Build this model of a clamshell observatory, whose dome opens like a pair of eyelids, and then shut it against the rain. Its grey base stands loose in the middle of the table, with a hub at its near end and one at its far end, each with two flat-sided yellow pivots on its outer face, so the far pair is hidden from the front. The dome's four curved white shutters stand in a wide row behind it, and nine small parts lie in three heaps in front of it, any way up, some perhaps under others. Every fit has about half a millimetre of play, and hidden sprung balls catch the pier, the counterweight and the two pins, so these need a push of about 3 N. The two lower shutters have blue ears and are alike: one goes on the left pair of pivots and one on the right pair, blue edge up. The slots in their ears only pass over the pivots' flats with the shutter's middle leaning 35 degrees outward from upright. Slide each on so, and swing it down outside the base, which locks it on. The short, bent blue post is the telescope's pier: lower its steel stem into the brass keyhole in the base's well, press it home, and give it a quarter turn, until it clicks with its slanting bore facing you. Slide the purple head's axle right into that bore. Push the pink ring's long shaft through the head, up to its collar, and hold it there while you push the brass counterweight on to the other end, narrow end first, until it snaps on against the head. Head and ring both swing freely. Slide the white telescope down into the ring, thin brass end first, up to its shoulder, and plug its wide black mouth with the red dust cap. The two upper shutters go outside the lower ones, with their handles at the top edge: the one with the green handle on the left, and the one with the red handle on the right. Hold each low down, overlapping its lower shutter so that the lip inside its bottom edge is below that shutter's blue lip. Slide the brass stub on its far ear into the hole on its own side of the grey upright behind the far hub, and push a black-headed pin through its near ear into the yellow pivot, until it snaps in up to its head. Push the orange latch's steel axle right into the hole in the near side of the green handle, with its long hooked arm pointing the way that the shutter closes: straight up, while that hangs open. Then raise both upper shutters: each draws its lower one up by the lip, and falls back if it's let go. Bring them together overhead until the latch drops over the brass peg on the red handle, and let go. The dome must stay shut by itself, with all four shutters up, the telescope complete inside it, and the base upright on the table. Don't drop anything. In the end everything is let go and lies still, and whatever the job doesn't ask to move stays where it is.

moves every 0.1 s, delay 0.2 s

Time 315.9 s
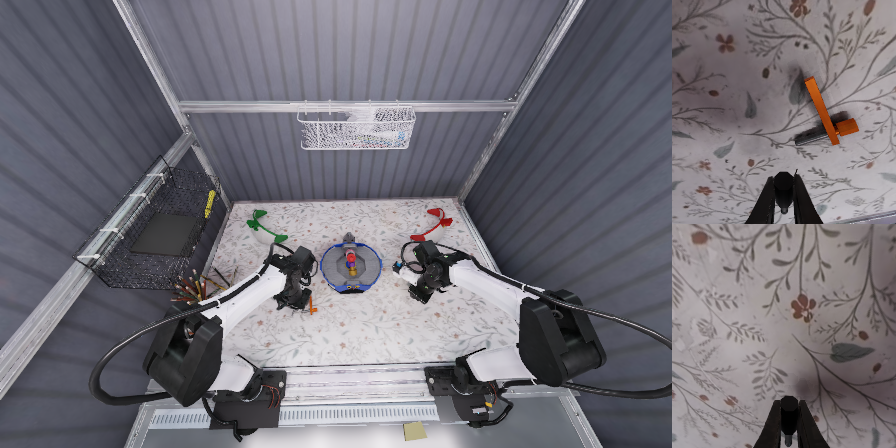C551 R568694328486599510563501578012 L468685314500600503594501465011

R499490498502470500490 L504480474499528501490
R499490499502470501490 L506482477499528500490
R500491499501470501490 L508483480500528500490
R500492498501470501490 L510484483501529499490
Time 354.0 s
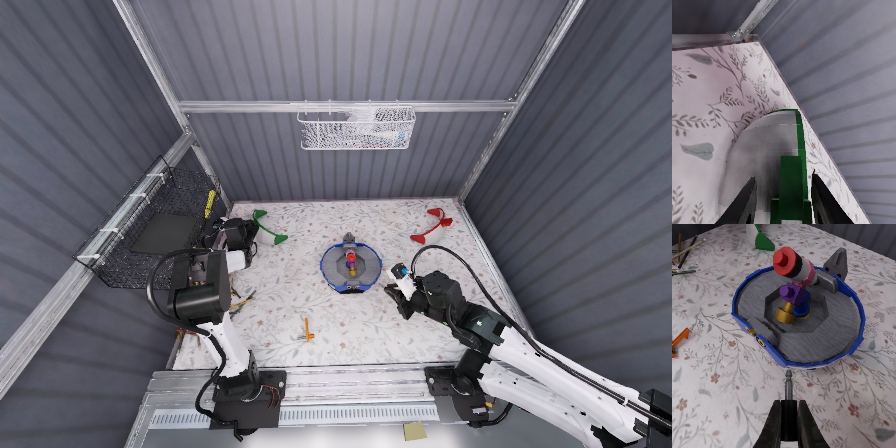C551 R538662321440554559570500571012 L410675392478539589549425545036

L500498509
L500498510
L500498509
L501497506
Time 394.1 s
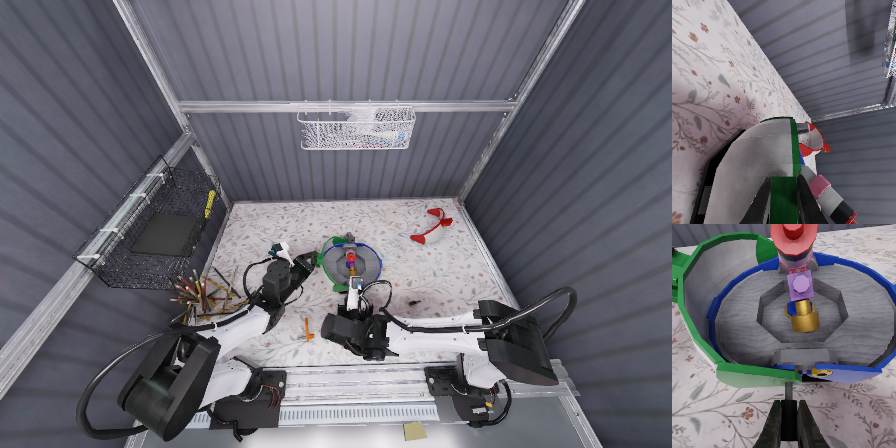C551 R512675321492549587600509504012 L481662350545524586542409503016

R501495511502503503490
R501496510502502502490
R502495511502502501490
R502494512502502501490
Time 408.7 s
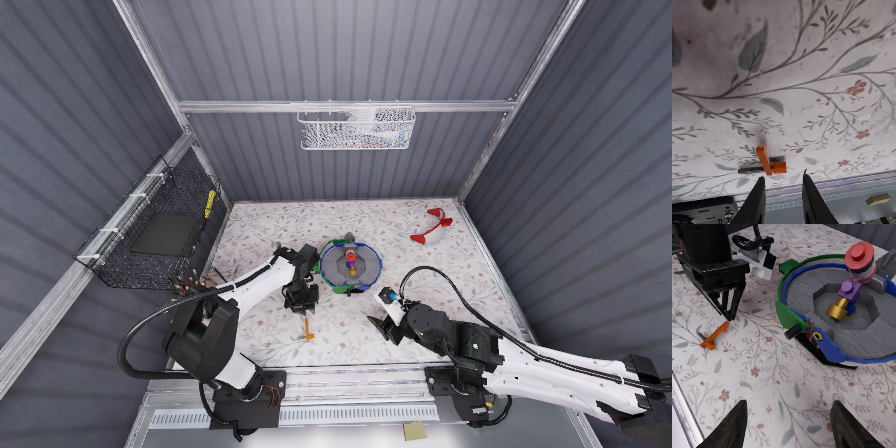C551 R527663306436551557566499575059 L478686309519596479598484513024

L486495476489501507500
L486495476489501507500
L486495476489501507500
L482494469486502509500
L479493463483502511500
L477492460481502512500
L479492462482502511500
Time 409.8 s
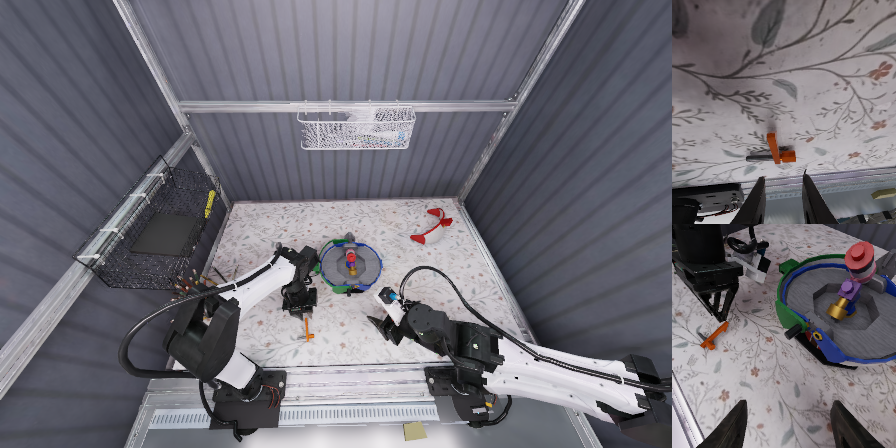C551 R527663306436551557566499575059 L476686305515595473598488513024

L489495481491501506500
L490495483492501505500
L491495484493501505500
L492496485493501504500
L492496487494500504500
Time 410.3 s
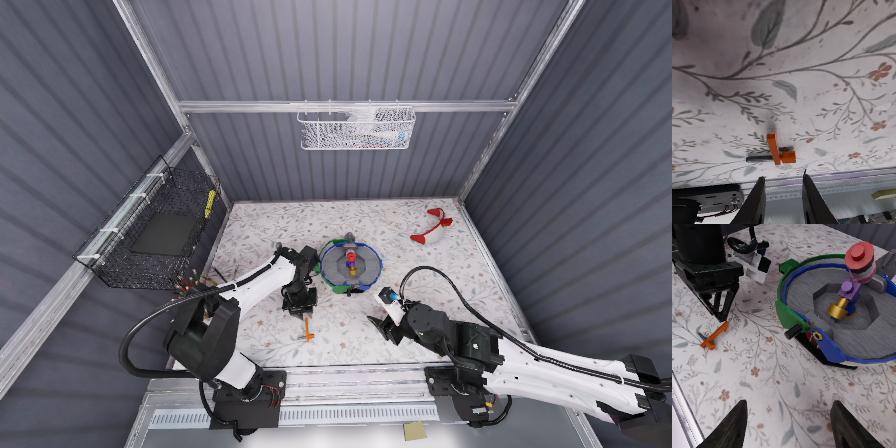C551 R527663306436551557566499575059 L477686306515595474598488513024

L492496486493500504500
L491495483492500505500
L490495481491500505500
L489495480491500506500
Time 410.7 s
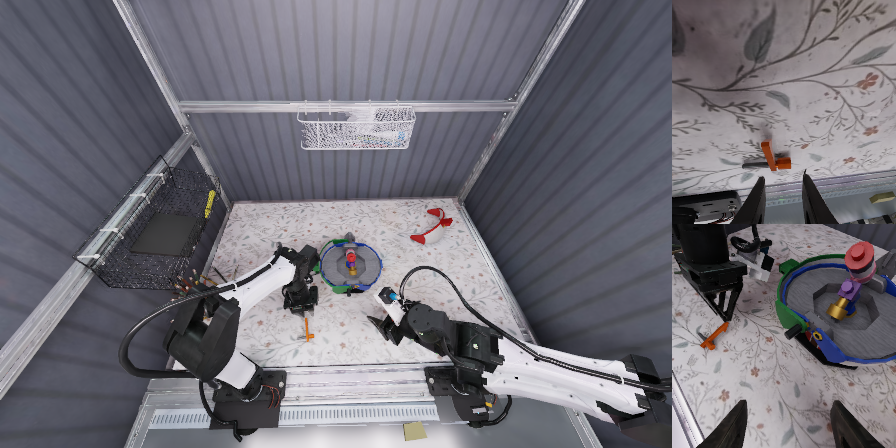C551 R527663306436551557566499575059 L478686308516596477598486513024

L489495480491500506500
L489495480491500506500
L488495479490500506500
L488495479490500506500
L488494479490500506500
L488495479490500506500
L488495479490500506500
L488495479490500506500
L488494479490500506500
L488494479490500506500
L488495479490500506500
L489495480491500506500
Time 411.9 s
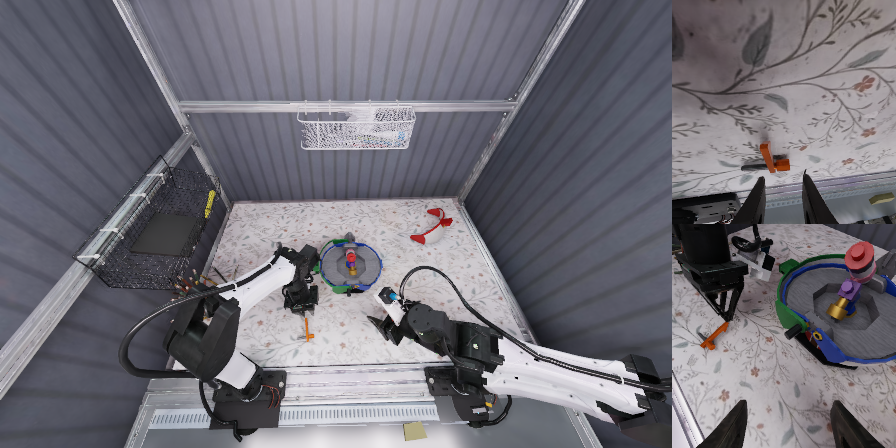C551 R527663306436551557566499575059 L478686308517596477598486513024

L489495480491500506500
L489495480491500506500
L489495480491500506500
L489495480491500506500
L489495481491500505500
L490495484492500504500
L492496487494500504500
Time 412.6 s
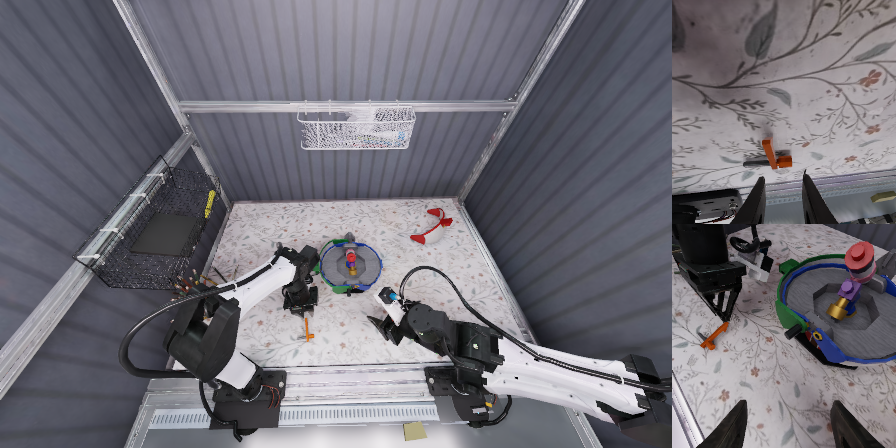C551 R527663306436551557566499575059 L477686307515596475598487512024

L494497489495500503500
L494497490495500503500
L494497491495500502500
L495505488496499502500
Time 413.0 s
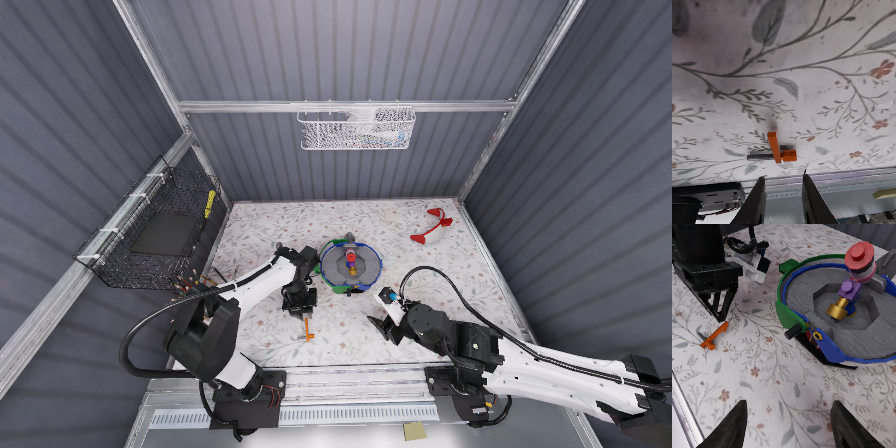C551 R527663306436551557566499575059 L476686305514595473599489513024

L496513486496498502500
L496520484496498502500
L496521484497497501500
L497516487497497501500
L498513490497497500500
L500511491497498500500
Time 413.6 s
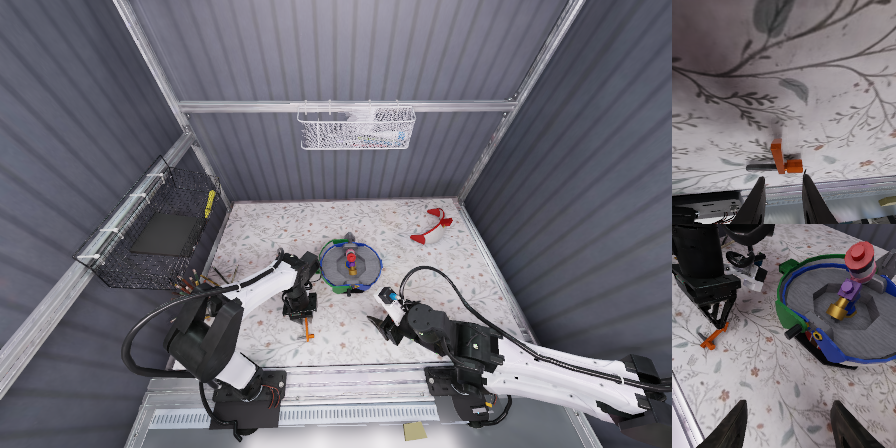C551 R527663306436551557566499575059 L476691303514595473599490514024

L499509490497498501500
L498509488496499501500
L497510487495499501500
L496509487495498501500
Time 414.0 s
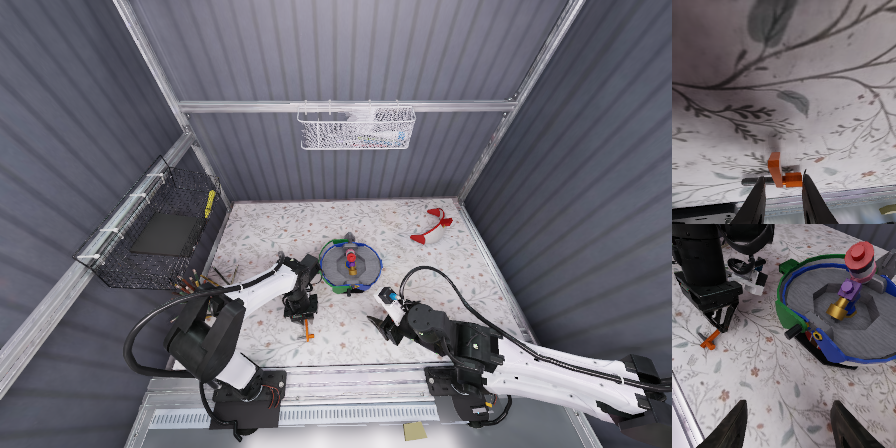C551 R527663306436551557566499575059 L477693303515596475598489514024

L497510487494498502500
L497511487494499502500
L497510487494499502500
L496508486494499501500
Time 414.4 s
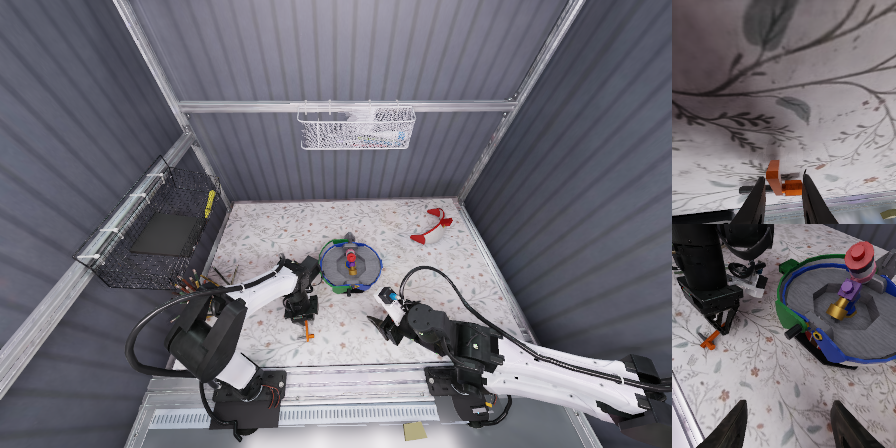C551 R527663306436551557566499575059 L477695303515596476598488514024

L496505487495499501500
L496504487495499501500
L496503487494499501500
L495502487494499502500
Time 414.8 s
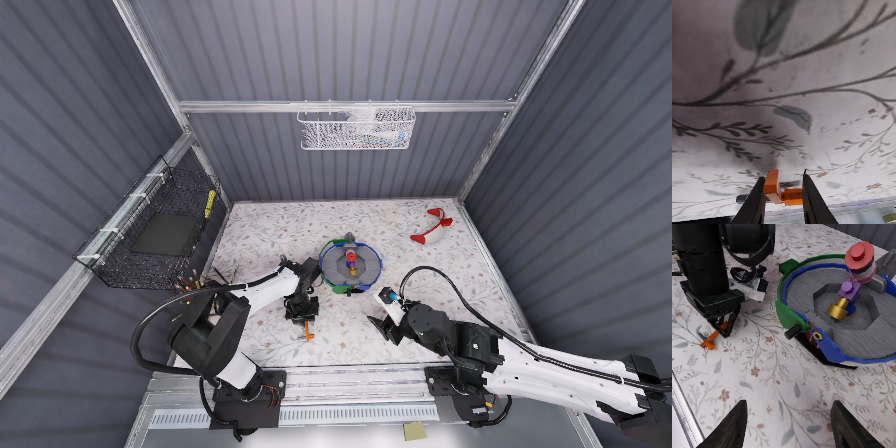C551 R527663306436551557566499575059 L477697303515596476598488514024

L495502487494499502500
L495502487494499502500
L495502487494499502500
L495502487494499502500
L495502487494499502500
L495502487494499502500
L496502488495499501500
L497501492496499501500
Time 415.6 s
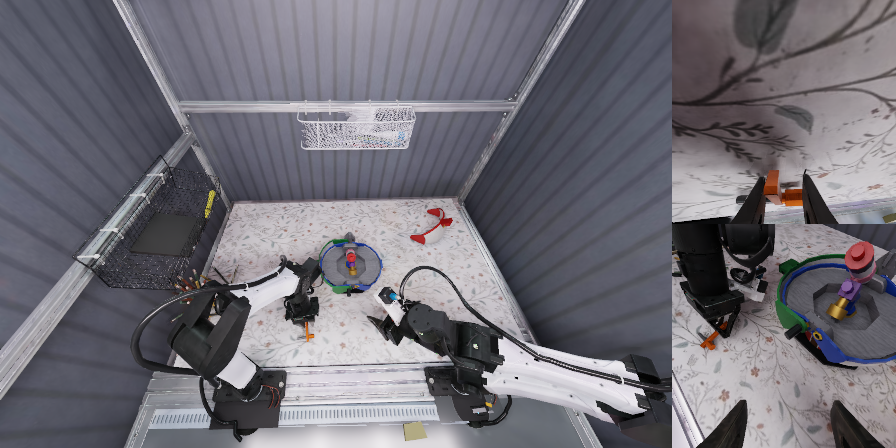C551 R527663306436551557566499575059 L477697302514596475598489515024

L499500496
L499500497
hold
hold
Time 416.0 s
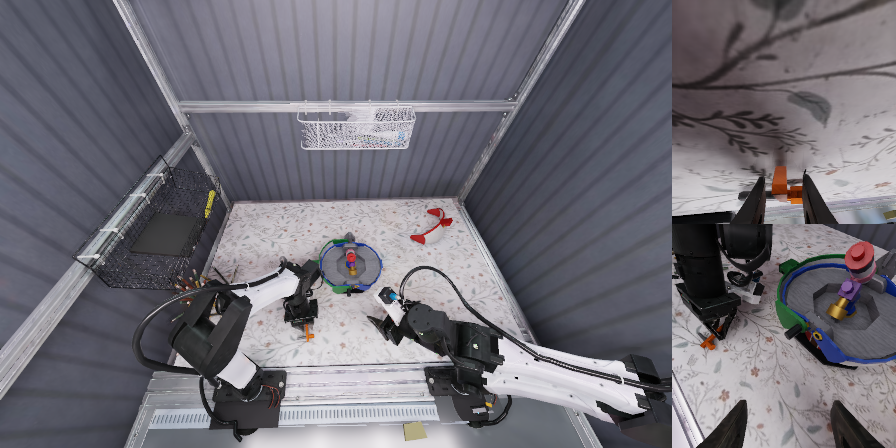C551 R527663306436551557566499575059 L476697300514595472598490516024

hold
L500500499500500500477
L499500499500500500477
L500500499500500500492
L500500500500500500494
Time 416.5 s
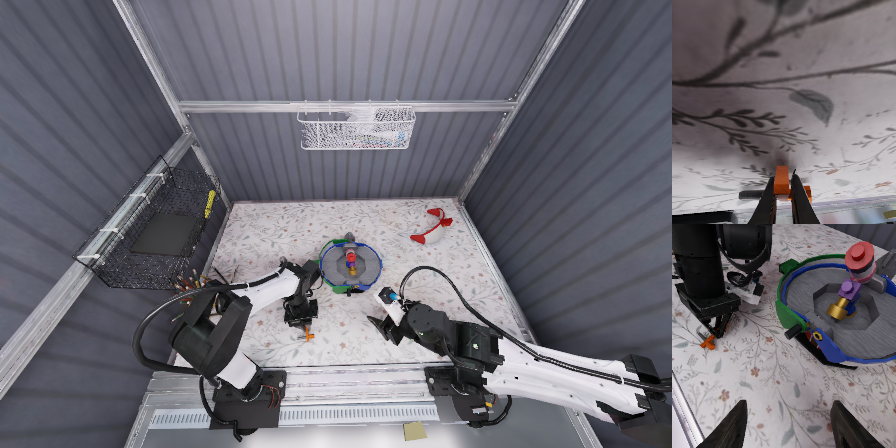C551 R527663306436551557566499575059 L476697300514595471598491516008

L500500500500500500494
L500500500500500500494
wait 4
L497490498
L494480496500501499494
L492472496501502495494
L493466498503504490494
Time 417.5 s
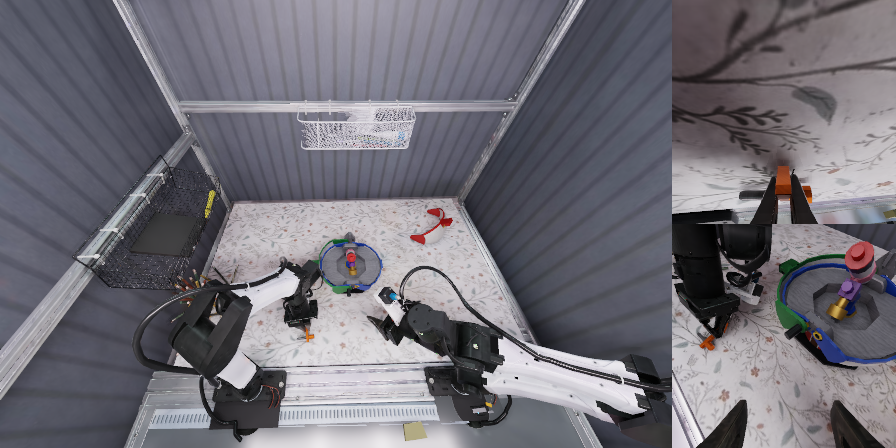C551 R527663306436551557566499575059 L476697299513595470598491516007

L494466502504506484494
L495469503505509481494
L497472505507512478494
L499473506509513476494
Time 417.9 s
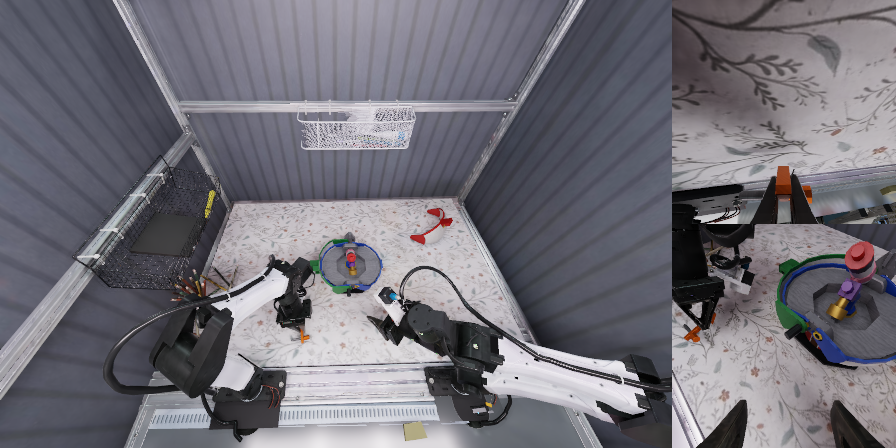C551 R527663306436551557566499575059 L473689297520593470598484515007

L501475508511514475494
L502476508513514475494
L503478509515515475494
L503478509517514475494
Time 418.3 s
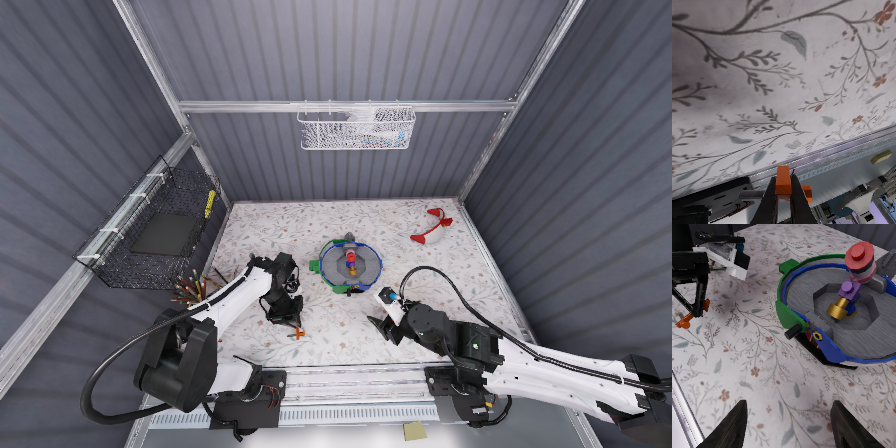C551 R527663306436551557566499575059 L471683299536589473593464506007

L504480510519514476494
L505481510520514477494
L506483511522514478494
L506483513523514479494
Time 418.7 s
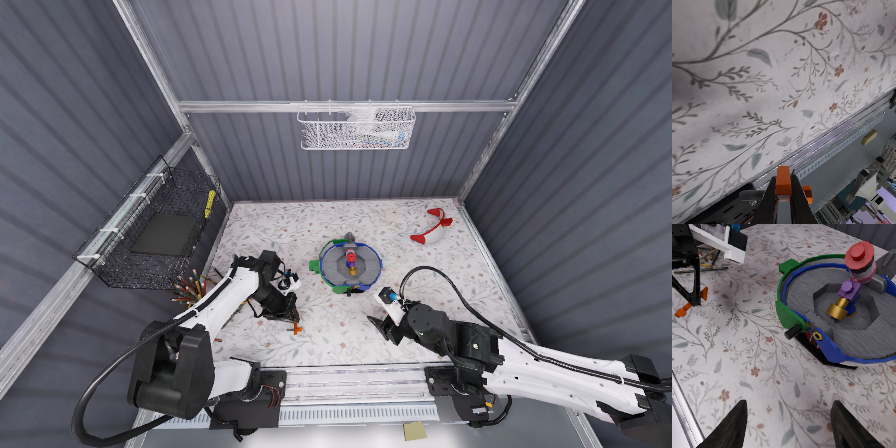C551 R527663306436551557566499575059 L470679301551583480584446491007

L506484514524514480494
L506484517526513480494
L506485518527513481494
L507486520528513481494
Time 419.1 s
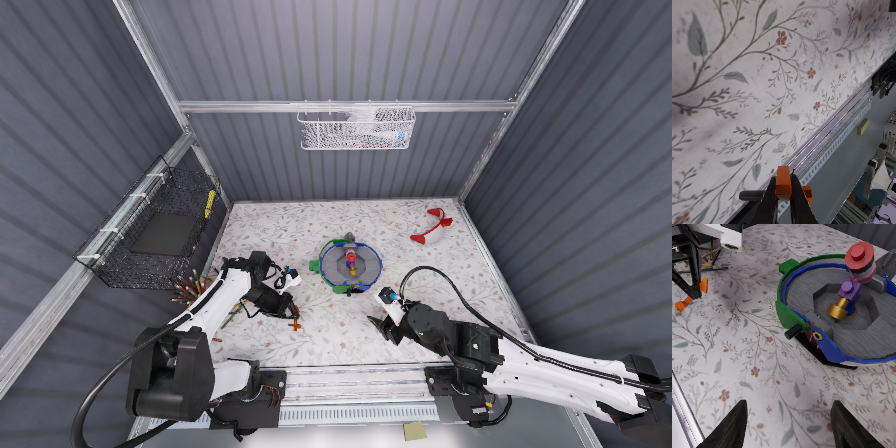C551 R527663306436551557566499575059 L470676303563576486572436474007

L508486522530513482494
L508487523530513482494
L507489523530513483494
L507489524530512484494
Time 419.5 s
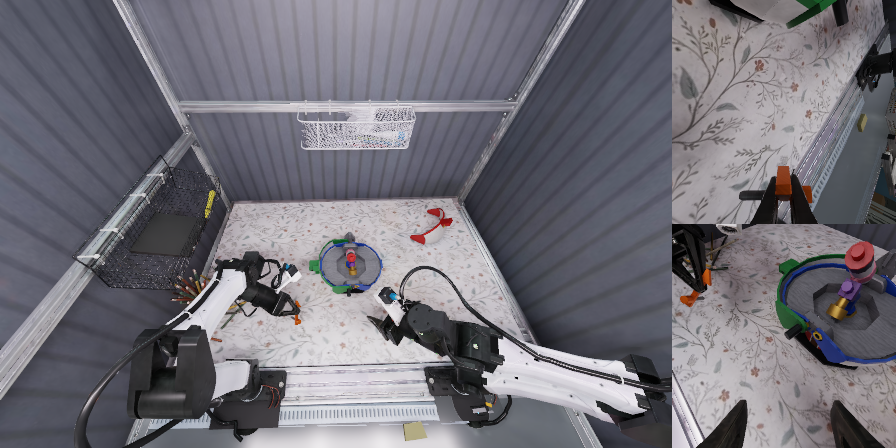C551 R527663306436551557566499575059 L471673306572569492558433454007

L508490524531512484494
L508489525531512484494
L508490526531512485494
L507490527532511485494
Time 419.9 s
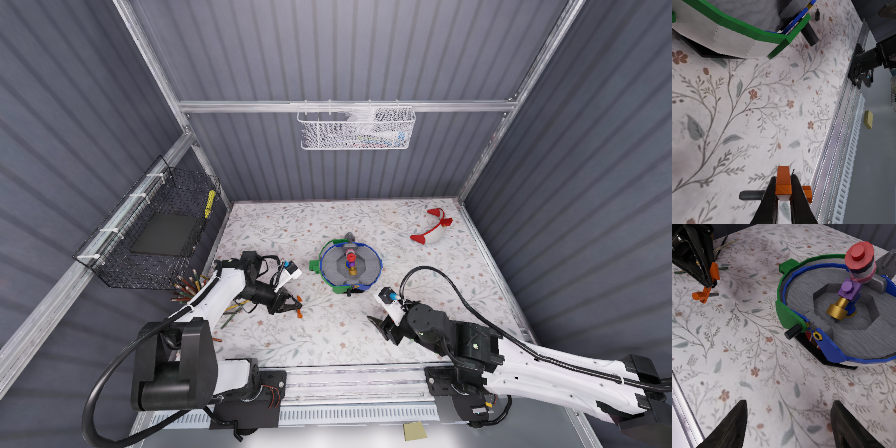C551 R527663306436551557566499575059 L472672310580560497544439435007

L508489528533511485494
L508488529533511485494
L508488529533511486494
L508487530534510486494
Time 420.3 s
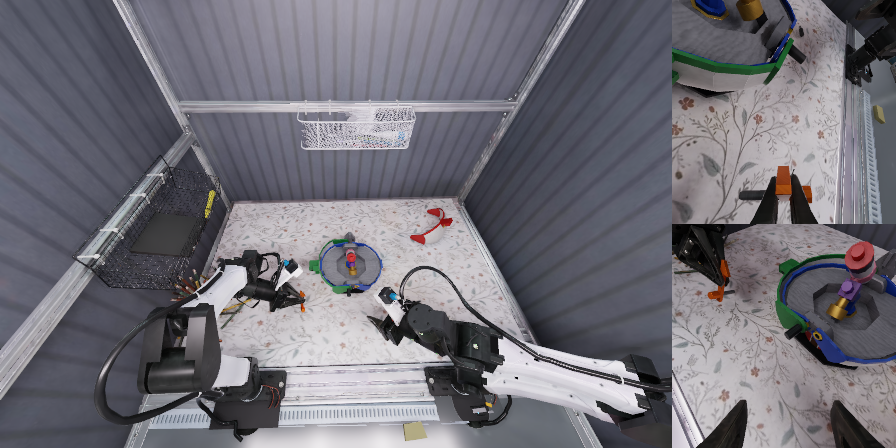C551 R527663306436551557566499575059 L474673315586552500530450419007

L508486532535509486494
L508485532533509486494
L507485529530508488494
L506485526527506489494
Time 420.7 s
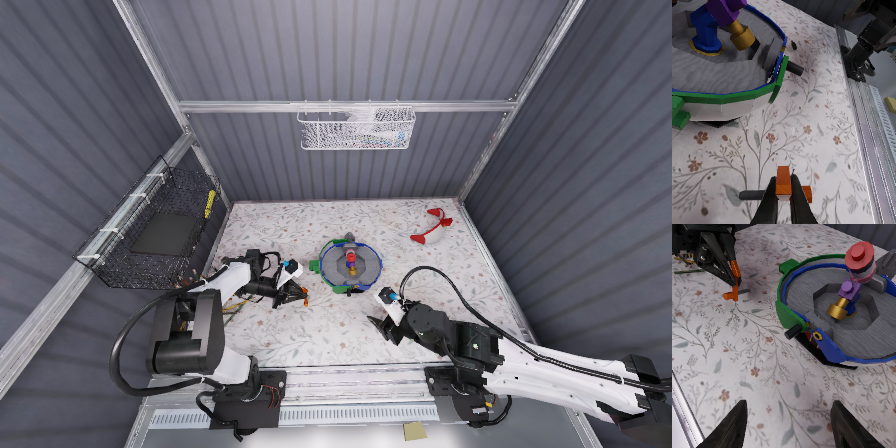C551 R527663306436551557566499575059 L476674320590544501518465408007

L506485522524505490494
L506486521522505491494
L506487521521505491494
L506487521521505491494
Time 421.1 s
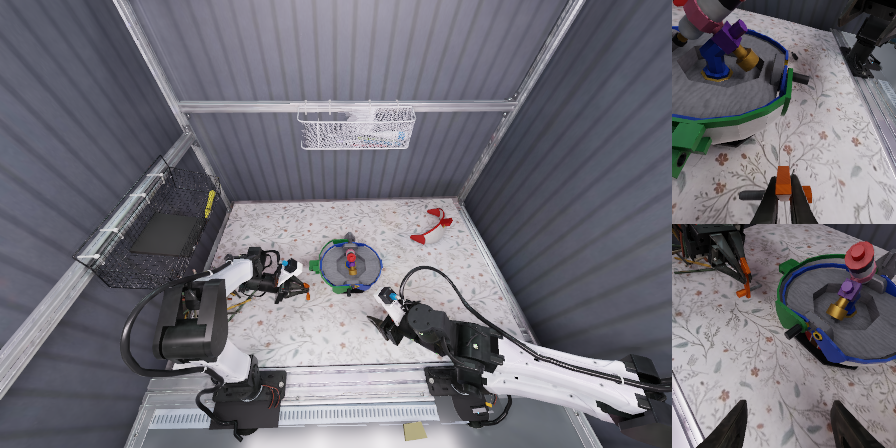C551 R527663306436551557566499575059 L477674324593538502511479403007

L505486518518503492494
L504486515515502493495
L503485512512501494494
L503486511511501494494
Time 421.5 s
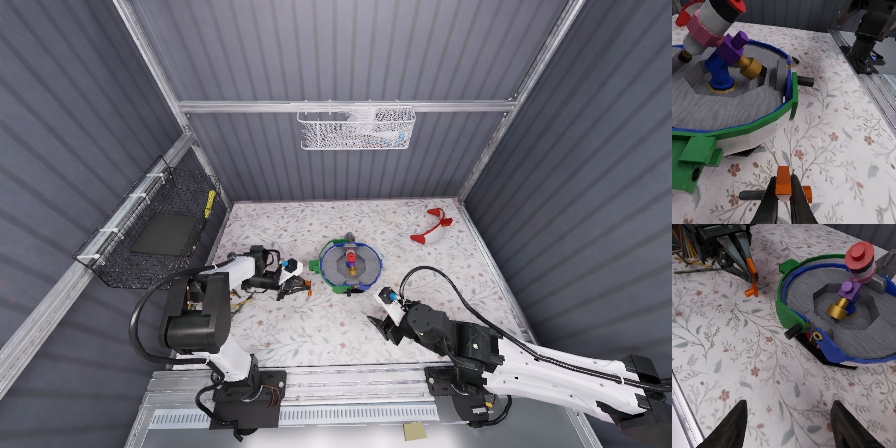C551 R527663306436551557566499575059 L477675326594534502507488401007

L503486510510501495494
L502487510510501495494
L502487510510501495494
L502487510509501495494
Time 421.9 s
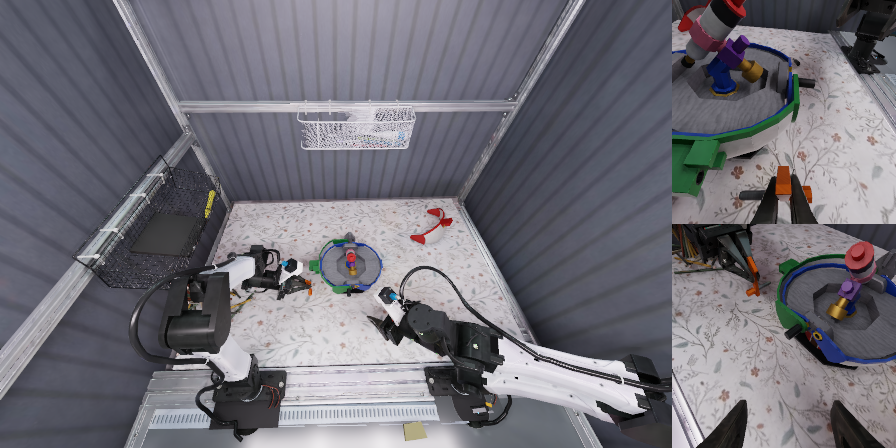C551 R527663306436551557566499575059 L478674327594534503506490401007

L502487510509501495495
L502487510509501495494
L502487510508500495494
L502487510508500495494
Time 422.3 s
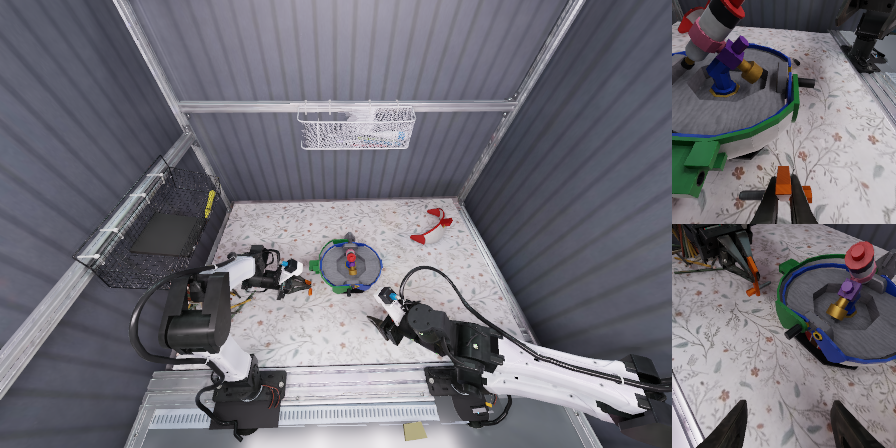C551 R527663306436551557566499575059 L478674327594534502506491401007

L502487510508500495494
L502487510508500495495
L502487509508500495494
L502487509508500495495
L502487509507500495494
L502487509507500495494
L502487509507500495494
L502487509507500495495
L502487509507500495495
L502487509507500495494
L502488508507500496494
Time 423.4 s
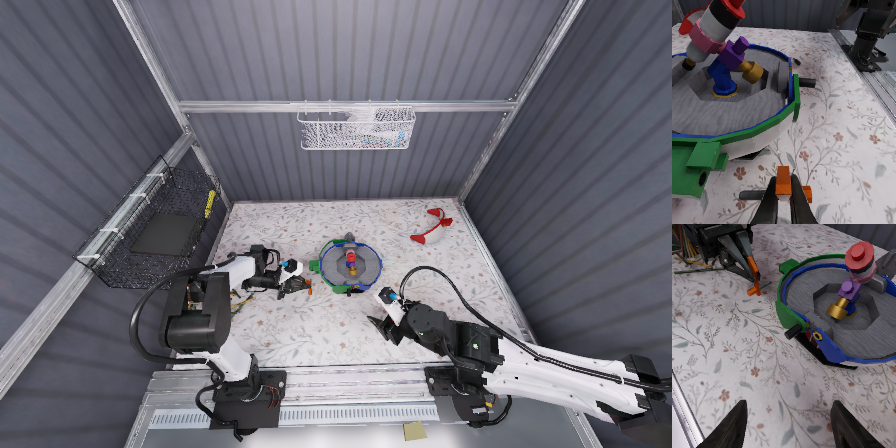C551 R527663306436551557566499575059 L478674327594534503506492400007

L501490507506500497495
L500494504504500498495
L500495503503500499495
L500496502
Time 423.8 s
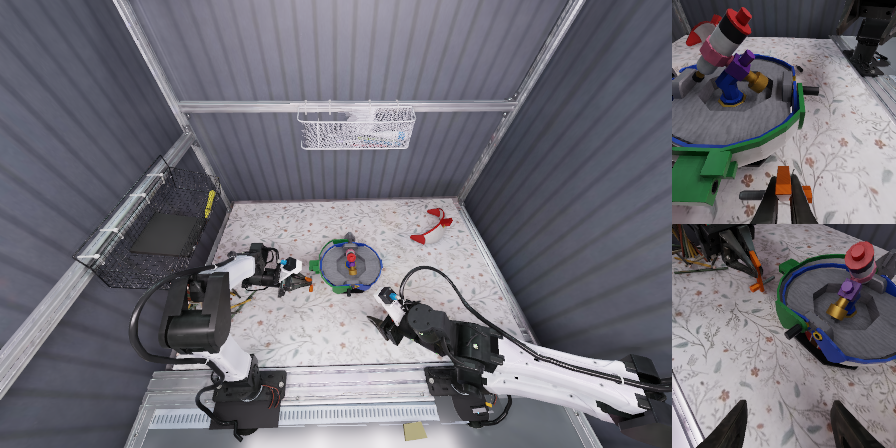C551 R527663306436551557566499575059 L478672329595530504506495400007

L500496502
L500496502
L500496504502501499494
L500496506502502498495
L500496507502503497494
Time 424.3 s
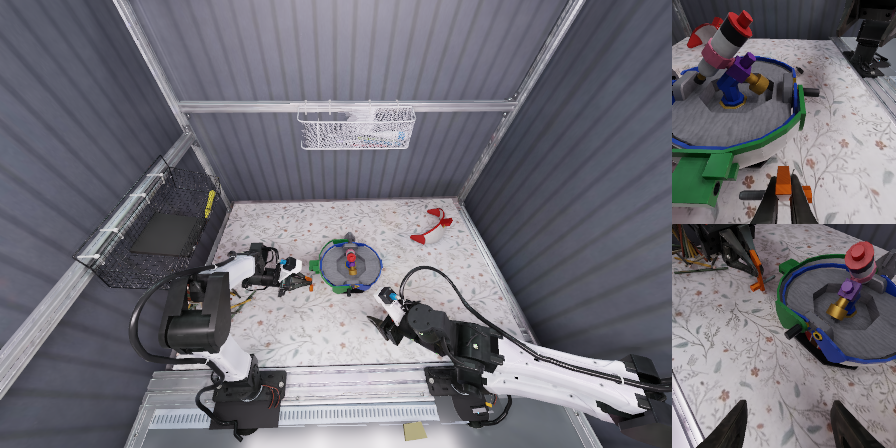C551 R527663306436551557566499575059 L478672329595530504506496400007

L500499505500503496495
L500500503499503497494
L500499503
L500498501
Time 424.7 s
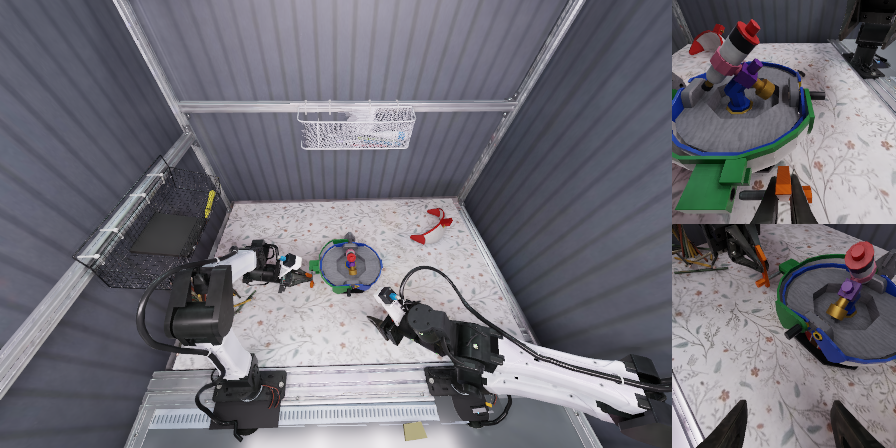C551 R527663306436551557566499575059 L478671332596527502503498400007

hold
L500500498
hold
hold
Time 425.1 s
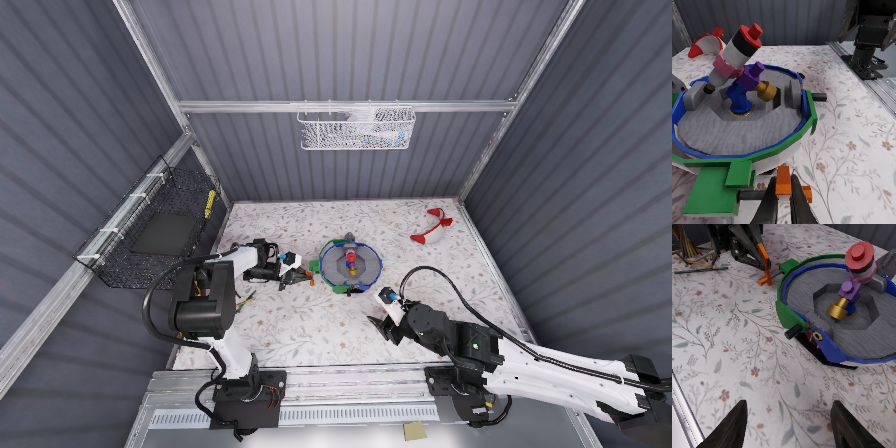C551 R527663306436551557566499575059 L478671333596526501502498400007

hold
hold
hold
hold
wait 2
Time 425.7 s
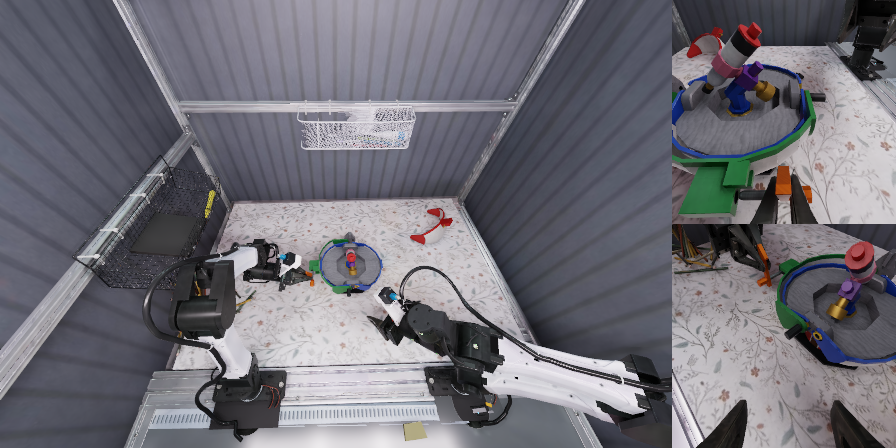C551 R527663306436551557566499575059 L478671333597526501501497400007

hold
L499500502
L499500504500499501494
L499500507501499501494
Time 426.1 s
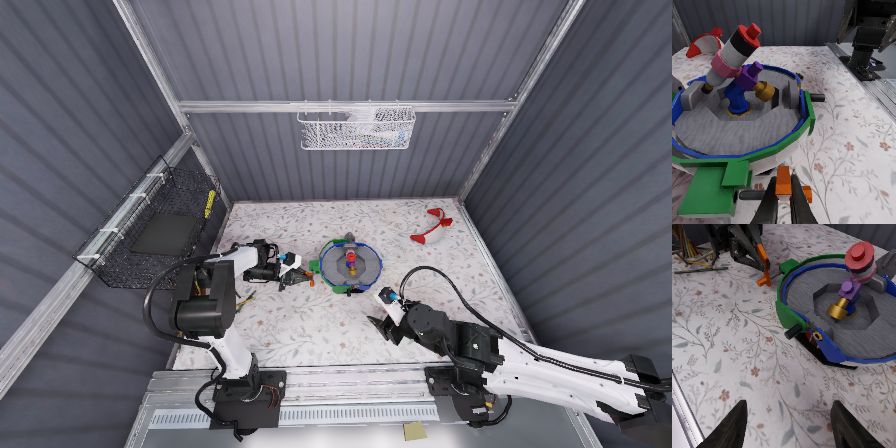C551 R527663306436551557566499575059 L478671333597526500501497400007

L499499508
L499499508
L499500509502499501494
L499500511504499500495
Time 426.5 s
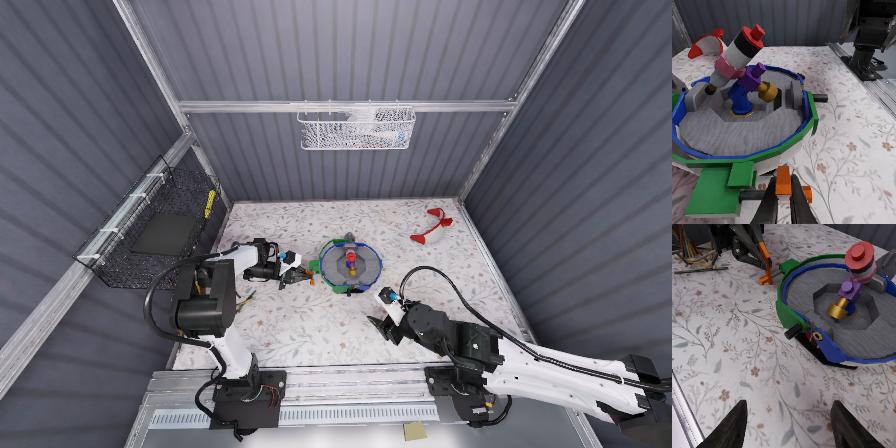C551 R527663306436551557566499575060 L478671334597526501501497400007

L499500510504500500495
L499499512504500500495
L499499512505500500495
L499499509503500500494
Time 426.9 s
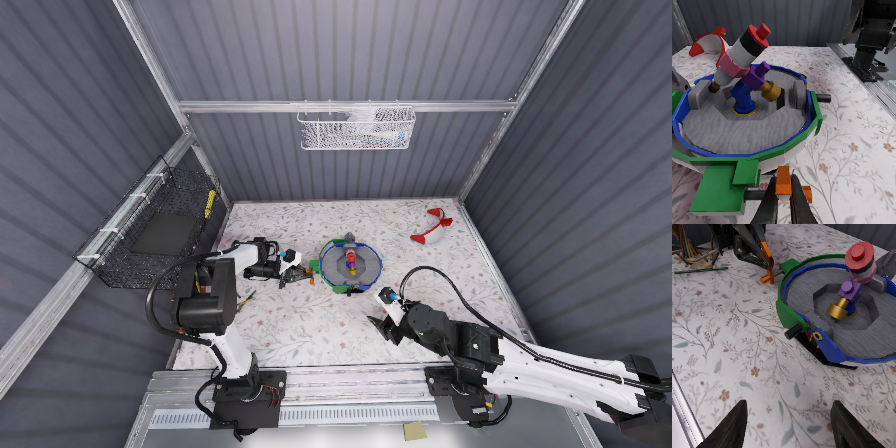C551 R527663306436551557566499575060 L478671335597526501502497400007

L499499509503500500495
L499499510
L499499509
L500499508
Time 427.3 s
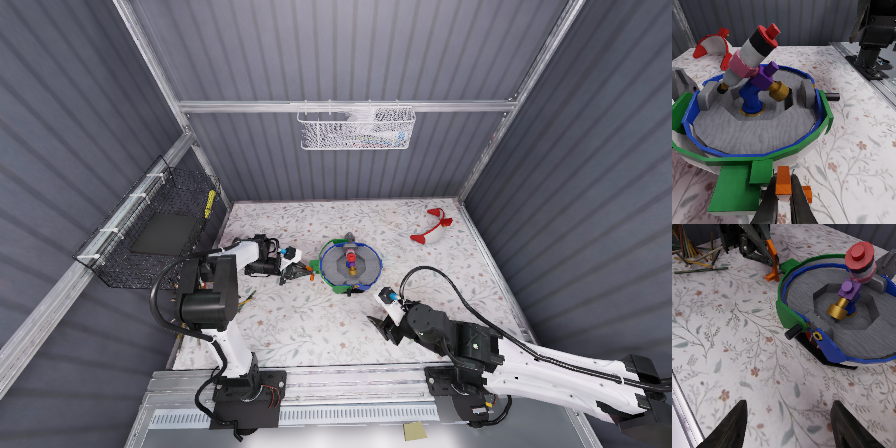C551 R527663306436551557566499575060 L478671338597526501502498400007

L500499507
L500499508
L499499508
L499498507
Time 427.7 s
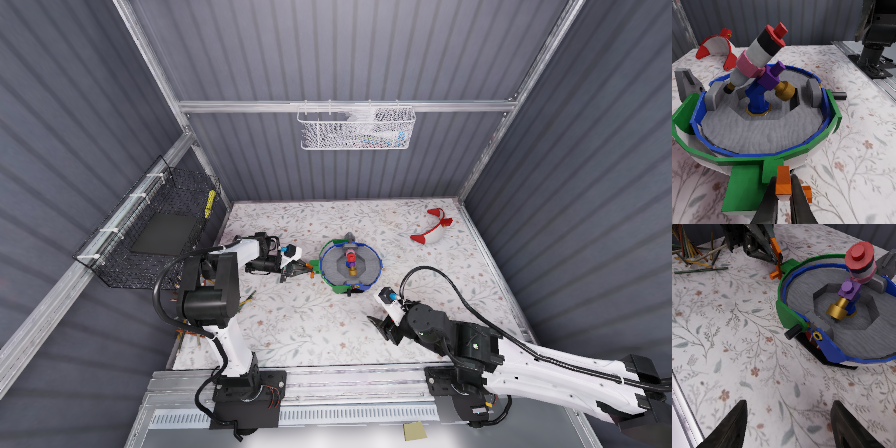C551 R527663306436551557566499575060 L478671340596526501502499400007

L500498504
L500498503
L500498503
L500498503
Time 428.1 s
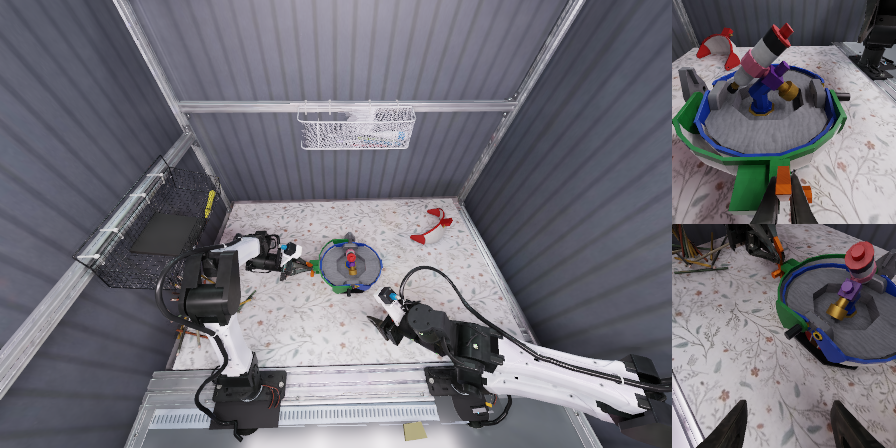C551 R527663306436551557566499575060 L478671341597526501502498400007

L500498503
L500498503
L500498503
L500498503
L500498503
L500499503
L500499503503499500495
L500498503503499500495
L499499503503500500495
L499499502504500500495
L499499503504500500495
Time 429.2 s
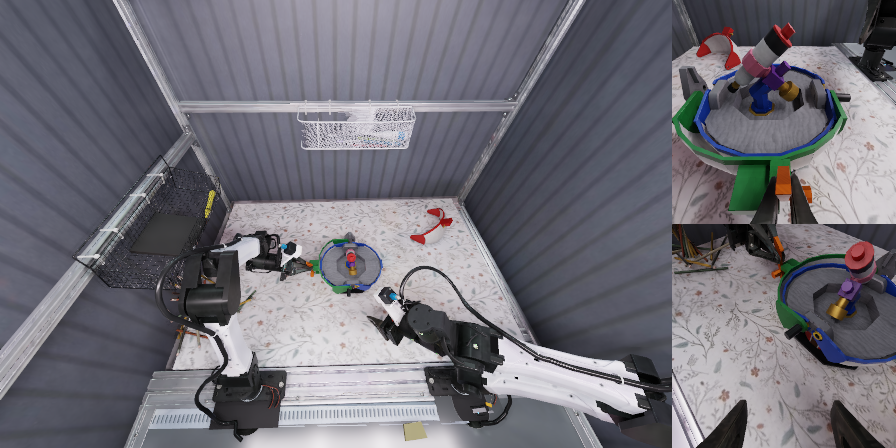C551 R527663306436551557566499575060 L478671342597526501502497400007

L500499503504500500495
L500499503504500500495
L499499503504500500495
L499499503504500500495
L500499503504500500495
L500499503504500500495
L499499503504500500495
L499499503504500500495
L500499503504500500495
L500499503504500500495
L500499503504500500495
R511501511498507503476 L499499503504500500524
R522503522496514505476 L499499503504500500524
R522503520497513505487 L500499502503500500518
R525507522495515506500
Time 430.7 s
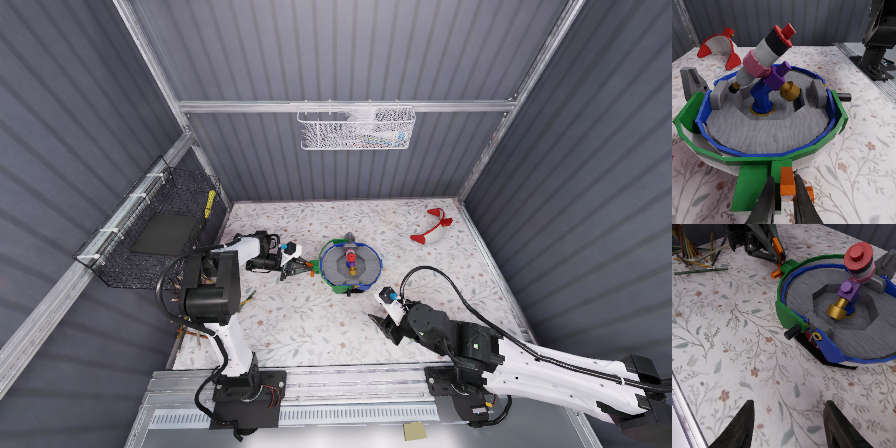C551 R527663306436551557566499575049 L478671342597526501502498400011

R526509523495516507500
R522508520495514506500 L499500498
R523507521496515507500 L496490497
R524505523496517509500 L493479497
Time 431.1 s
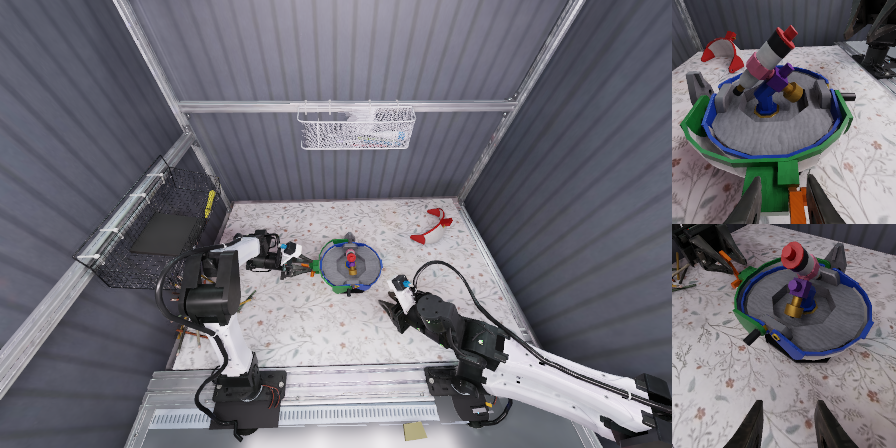C551 R537664315445549567579506561037 L478671343597525502502501400029

R520505519497514507500 L493480497
R522505521497515508500 L492476495
R524504523497516509500 L492473492
R521504520498514508500 L493476493
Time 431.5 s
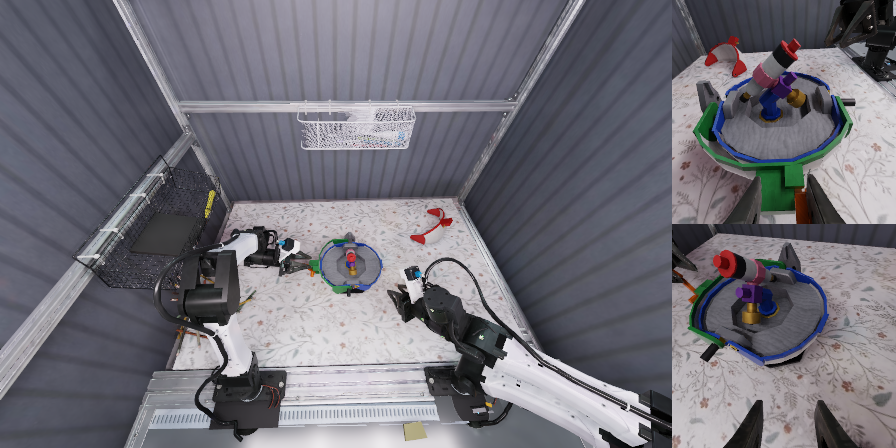C551 R544665322453549574587513547037 L477667344597525502502502400029

R522505522498515509500 L498471490498501503500
R523504523498516510500 L503468488497503505500
R521504521499514508500 L503473489497503505500
R521505521499514508500 L512474484496506508500
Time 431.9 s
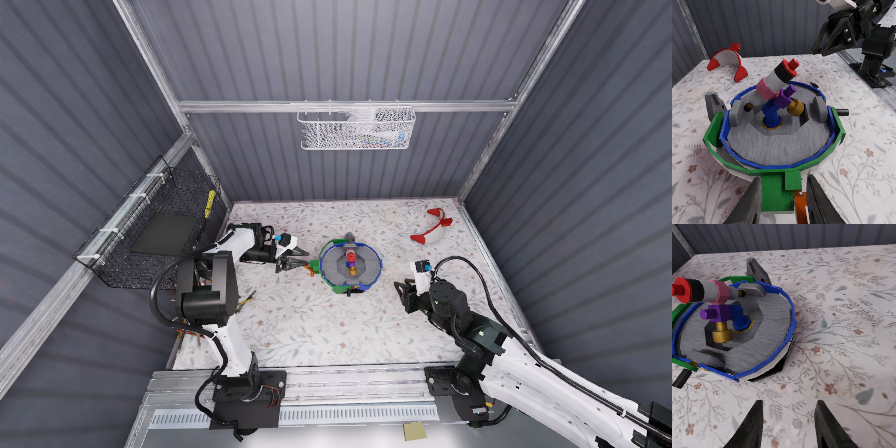C551 R551665328462546580593521532037 L476660344597525502502502400029

R520505521499513509500 L521478478492508512500
R522504522500514509500 L523480477492509513500
R523504523500514509500 L526479477492509516500
R522503523501514510500 L526481477491508518500
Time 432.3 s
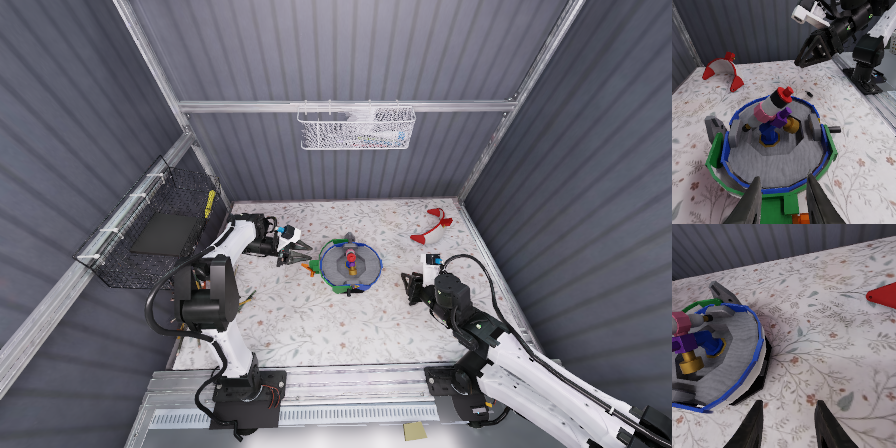C551 R559666335473545585595527516037 L481650343596528497496502400029

R524503524501514510500 L526484477491508519500
R525503525502514510500 L528487476492507521500
R525503526502514510500 L528489476493506522500
R525501526503514510500 L527491478494505523500
